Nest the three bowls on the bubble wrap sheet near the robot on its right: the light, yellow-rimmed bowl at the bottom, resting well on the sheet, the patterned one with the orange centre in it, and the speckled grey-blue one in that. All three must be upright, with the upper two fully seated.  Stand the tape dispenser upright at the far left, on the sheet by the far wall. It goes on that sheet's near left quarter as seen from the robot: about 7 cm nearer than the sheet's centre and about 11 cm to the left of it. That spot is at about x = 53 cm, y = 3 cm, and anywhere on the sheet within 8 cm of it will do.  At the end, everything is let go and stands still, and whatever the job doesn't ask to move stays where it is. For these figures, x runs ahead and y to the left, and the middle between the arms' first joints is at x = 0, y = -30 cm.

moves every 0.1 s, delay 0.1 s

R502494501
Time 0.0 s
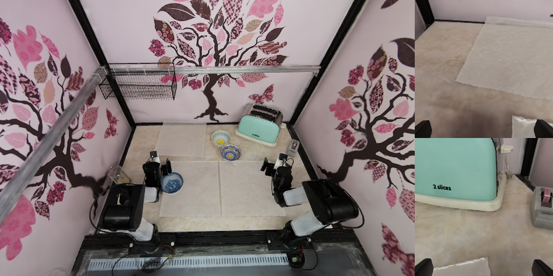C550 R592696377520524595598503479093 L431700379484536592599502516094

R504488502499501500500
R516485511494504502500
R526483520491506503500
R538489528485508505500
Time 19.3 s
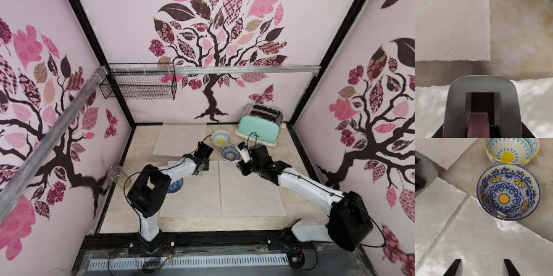C550 R541685365464572559585500552037 L487704381502582557600501495054

L431479556504482500490
L434487558503483500490
L435489559503483500490
L434486561503482500490
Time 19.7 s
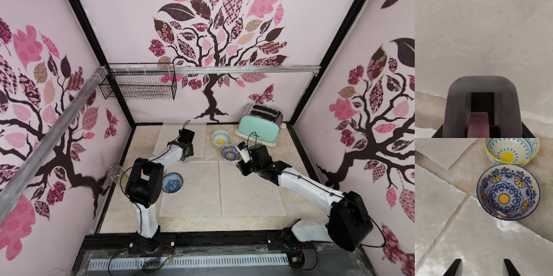C550 R541685365464572559585500552037 L463702398488582556598502518054

L433482561505482500490
L435486558505482500490
L437492553504482501490
L455505537503487501490
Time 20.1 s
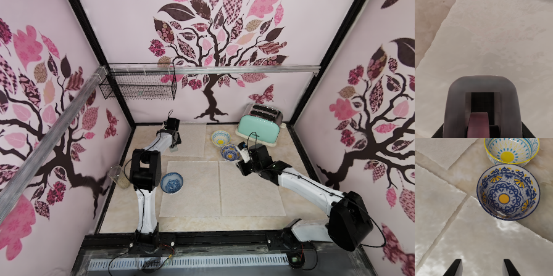C550 R541685365464572559585500552037 L441703418478581554593501537054

L472515523503491501490
L488508509502494502490
L495495509505496502490
L497485510507497502490
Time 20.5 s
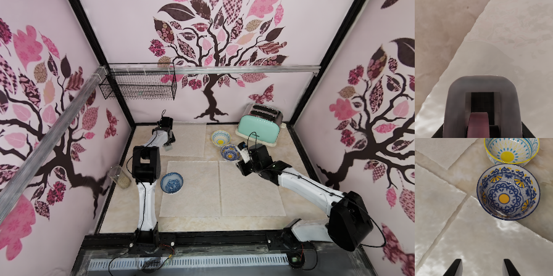C550 R541685365464572559585500552037 L432711423474583549590502544054

L497481511507497502490
L497481510507497502490
L497481510507497502490
L498482510507497502490
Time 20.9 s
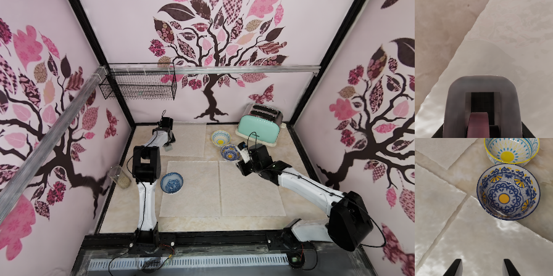C550 R541685365464572559585500552037 L432711423473583549589503545054

L499483509506498501490
L501484508505499501490
L502487506504500500490
L502490503
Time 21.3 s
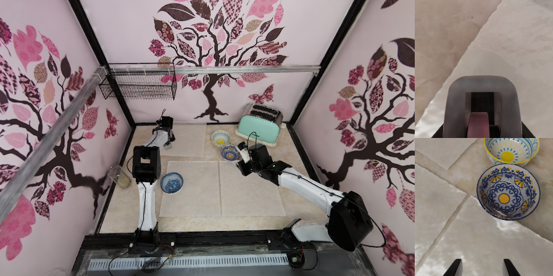C550 R541685365464572559585500552037 L431709425471581551588502547054

L501494500
L500495500
L500495499
L500495499
L500495500
L500496499
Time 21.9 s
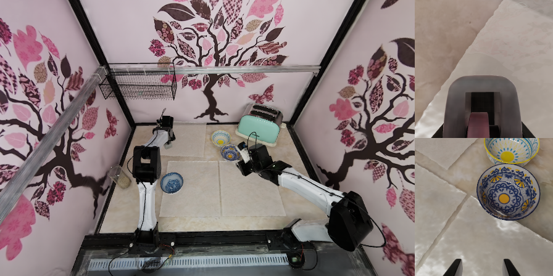C550 R541685365464572559585500552037 L431708426471580552588502547054

L500498499
hold
L500502499
L500503499
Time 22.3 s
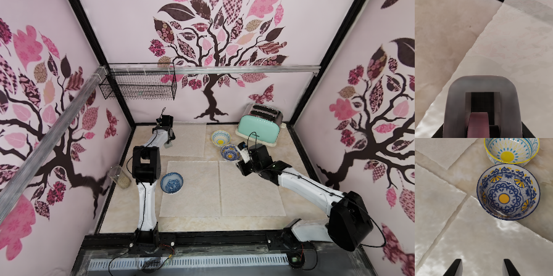C550 R541685365464572559585500552037 L431707426471579553588501547054

L500503499
L500503499
L500503499
L500503499
R495494509501498499500 L501508499
R489489518502497498500 L501513499
R477496539504493495500 L501519499
R469509554505490492500 L500523499
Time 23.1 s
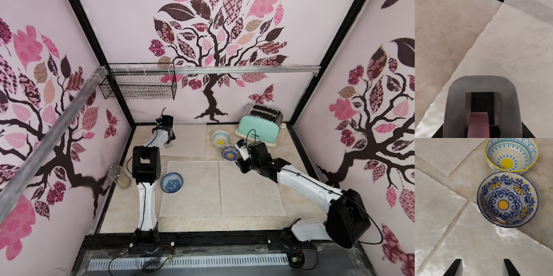C550 R538682369463571560585499553037 L431707426471579553588501547054

R463521565505488490500 L500525499
R460522569507486490500 L500526501
R461514567509486492500 L501523501
R463509562510486494500 L501521501
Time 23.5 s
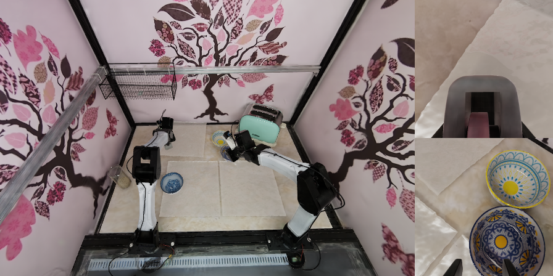C550 R525689392465573558577488562037 L431710425471579554588500547054

R472507546508488495500 L501520500
R479508533506490496500 L500521499
R489508517503493497500 L500522498497500500529
R494507508501495498500 L500522497497500500529
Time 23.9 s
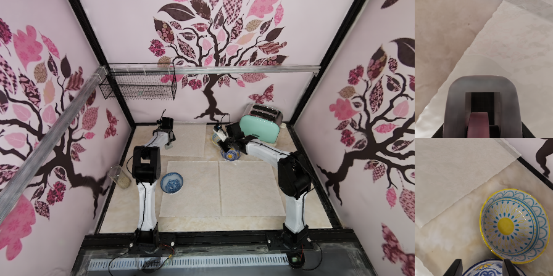C550 R518690405462570560571480567037 L431709426471578555588500547055

R498507502500497499500 L500521497496500500525
R498508501 L500524493494500500500
R499509500 L500523492493500500500
R499509500 L500518492494500500500
